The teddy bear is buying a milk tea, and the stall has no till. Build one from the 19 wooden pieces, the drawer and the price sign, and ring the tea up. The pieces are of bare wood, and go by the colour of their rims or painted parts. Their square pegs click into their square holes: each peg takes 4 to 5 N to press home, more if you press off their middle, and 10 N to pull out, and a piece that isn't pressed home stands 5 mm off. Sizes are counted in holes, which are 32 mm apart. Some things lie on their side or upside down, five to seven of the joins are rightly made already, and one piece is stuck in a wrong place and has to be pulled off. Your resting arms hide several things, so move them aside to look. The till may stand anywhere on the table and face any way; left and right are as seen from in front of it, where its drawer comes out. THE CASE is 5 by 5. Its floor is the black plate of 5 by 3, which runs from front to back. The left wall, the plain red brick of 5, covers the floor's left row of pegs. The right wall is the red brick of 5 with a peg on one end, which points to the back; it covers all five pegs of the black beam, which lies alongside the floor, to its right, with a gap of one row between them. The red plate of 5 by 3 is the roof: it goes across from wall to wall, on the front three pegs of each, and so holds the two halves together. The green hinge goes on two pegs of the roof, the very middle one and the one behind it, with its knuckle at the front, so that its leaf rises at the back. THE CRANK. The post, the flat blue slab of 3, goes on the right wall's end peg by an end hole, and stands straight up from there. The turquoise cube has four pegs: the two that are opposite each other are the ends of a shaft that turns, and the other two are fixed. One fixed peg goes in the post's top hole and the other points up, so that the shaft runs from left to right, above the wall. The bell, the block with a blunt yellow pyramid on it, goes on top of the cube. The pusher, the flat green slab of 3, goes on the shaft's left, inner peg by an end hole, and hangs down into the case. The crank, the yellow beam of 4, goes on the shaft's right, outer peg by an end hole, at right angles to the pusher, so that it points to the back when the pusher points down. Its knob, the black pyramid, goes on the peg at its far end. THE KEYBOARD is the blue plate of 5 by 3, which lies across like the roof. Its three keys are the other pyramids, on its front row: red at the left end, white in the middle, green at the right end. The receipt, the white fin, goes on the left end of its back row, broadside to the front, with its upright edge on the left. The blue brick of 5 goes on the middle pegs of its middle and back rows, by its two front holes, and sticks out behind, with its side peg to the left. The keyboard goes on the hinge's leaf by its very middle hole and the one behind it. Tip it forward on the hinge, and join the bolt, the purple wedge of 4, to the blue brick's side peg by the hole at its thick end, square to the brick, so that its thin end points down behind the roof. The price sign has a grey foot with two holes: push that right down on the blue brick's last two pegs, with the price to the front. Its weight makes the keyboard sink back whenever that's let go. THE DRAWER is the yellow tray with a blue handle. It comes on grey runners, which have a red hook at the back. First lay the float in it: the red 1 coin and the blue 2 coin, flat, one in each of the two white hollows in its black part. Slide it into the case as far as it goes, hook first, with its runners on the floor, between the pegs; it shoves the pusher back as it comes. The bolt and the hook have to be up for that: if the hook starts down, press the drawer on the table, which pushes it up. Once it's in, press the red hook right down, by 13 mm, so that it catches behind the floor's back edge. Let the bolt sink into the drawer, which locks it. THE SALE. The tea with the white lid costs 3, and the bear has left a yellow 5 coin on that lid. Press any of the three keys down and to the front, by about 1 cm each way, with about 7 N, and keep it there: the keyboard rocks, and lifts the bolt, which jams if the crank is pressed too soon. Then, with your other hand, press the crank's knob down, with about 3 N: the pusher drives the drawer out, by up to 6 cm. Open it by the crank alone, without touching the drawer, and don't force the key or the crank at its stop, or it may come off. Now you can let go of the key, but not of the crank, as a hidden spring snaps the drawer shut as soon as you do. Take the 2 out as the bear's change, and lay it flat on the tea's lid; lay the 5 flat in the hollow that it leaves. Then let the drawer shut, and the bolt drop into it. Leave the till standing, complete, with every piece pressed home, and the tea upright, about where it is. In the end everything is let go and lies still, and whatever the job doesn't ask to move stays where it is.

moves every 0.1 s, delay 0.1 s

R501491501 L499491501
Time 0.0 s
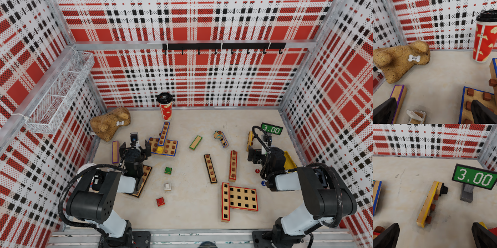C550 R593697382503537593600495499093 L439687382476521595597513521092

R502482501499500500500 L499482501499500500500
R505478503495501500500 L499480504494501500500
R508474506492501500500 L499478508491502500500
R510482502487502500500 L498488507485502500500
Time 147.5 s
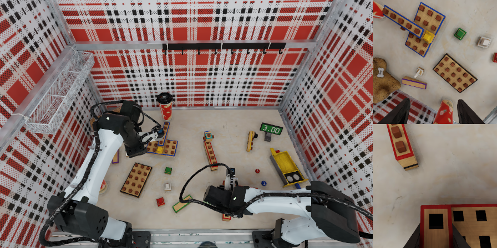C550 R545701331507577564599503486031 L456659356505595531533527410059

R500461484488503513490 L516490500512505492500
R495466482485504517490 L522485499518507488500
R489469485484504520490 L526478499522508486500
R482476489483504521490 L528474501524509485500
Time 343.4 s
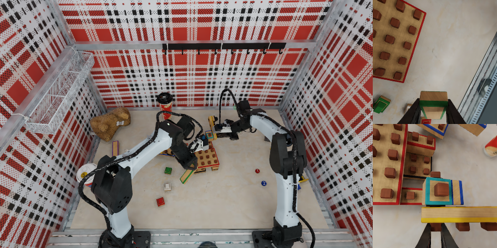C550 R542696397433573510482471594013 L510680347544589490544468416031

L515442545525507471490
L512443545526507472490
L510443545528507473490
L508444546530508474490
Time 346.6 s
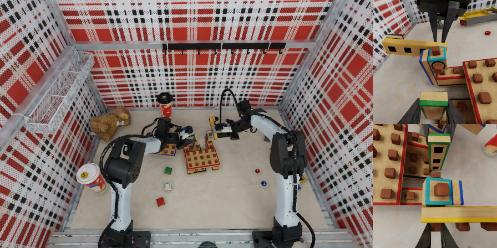C550 R543696397433573510483471594013 L514694392589536527520523405031

R498500499 L515489505507502497490
R498500499 L516489505507502497490
R498500499 L516489505507502497490
R498500499 L515489505507502497490
R498500499 L515489505507502498490
R498500499 L515489505507502498490
R498500499 L515489505507502497490
L515489505507502497490
L515489505507502498490
L515489505507502498490
L515489505507502497490
L515489505507502497490
L515489505507502498490
L507493503504501499490
L501495501502500499490
L497497499500500500490
L496493499
L495488499
L499485496503503499490
L503483494507505497490
L506482495507505496490
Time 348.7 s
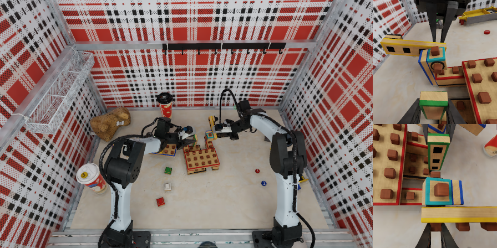C550 R542696397433573511482470594013 L513694392589537526519523405031

L508483497506504496490
L507482498505503497490
L507482499505503497490
L507482499505503496490
L507482499505503496490
L507482499505503497490
L507482499505503497490
L507482499505503496490
L507482499505503496490
L507482499505503497490
L507482499505503497490
L507482499505503496490
L507482499505503496490
L507482499505503497490
L507482499505503497490
L507482499505503496490
L507482499505503496490
L507482499505503497490
L507482499505503497490
L507482499505503496490
L507482499505503496490
L507482499505503497490
L507482499505503497490
L507482499505503496490
L507482499505503496490
L507482499505503497490
L507482499505503497490
L507482499505503497490
L507482499505503496490
L507482499505503496490
L507483499505503497490
L507483499505503497490
L507483499505503497490
L507483499505503497490
L507483499505503496490
L507483499505503497490
L506483499505503497490
L506483499505503497490
L506483499505503497490
L506483499505503497490
L506483499505503497490
L506483499505502497490
L506484499505502497490
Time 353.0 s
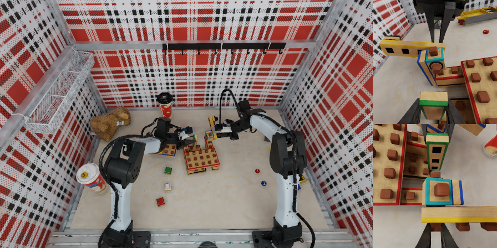C550 R542696397433573511482470594013 L513694392589536526518524405031

L506485500505502497490
L506487500504502497490
L506487500504502497490
L506487500504502497490
L499486501505501497490
L493484502506501497490
L490484503506501497490
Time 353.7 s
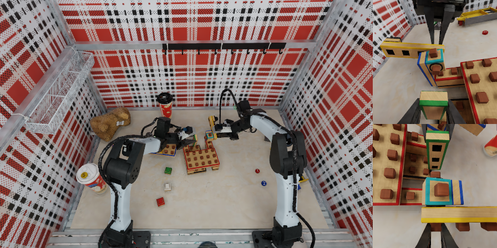C550 R542696397433573511482470594013 L513693391590536526518525405031

L491485505506501497490
L490493509503499499490
R502500501 L491504512500496501490
R503500502 L493508513499495502490
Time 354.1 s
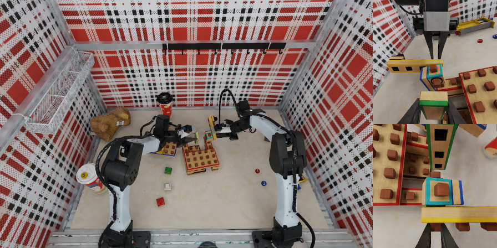C550 R541696397433573510482470594013 L515686390593529523514530406031

R503500502 L493511512498494503490
R503500502 L494515512497494503490
R503500502 L494518513497494503490
R503500502 L492518514497493503490
